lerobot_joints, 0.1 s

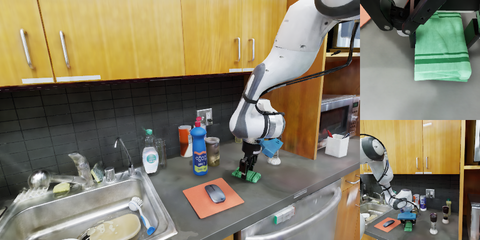R joints 29 24 -21 -136 35 164 -46, 526 41 15, 13 5 -99, 38 -92 0, 62. Camera -21 575 441, 90 -38 -21, -40 -91 -8
{"j1.pos": 29.1, "j2.pos": 24.0, "j3.pos": -21.0, "j4.pos": -135.5, "j5.pos": 34.7, "j6.pos": 164.3, "j7.pos": -45.9, "grip.pos": 71}

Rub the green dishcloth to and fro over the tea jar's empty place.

{"j1.pos": 33.4, "j2.pos": 21.2, "j3.pos": -26.6, "j4.pos": -135.2, "j5.pos": 29.7, "j6.pos": 160.0, "j7.pos": -40.4, "grip.pos": 25}
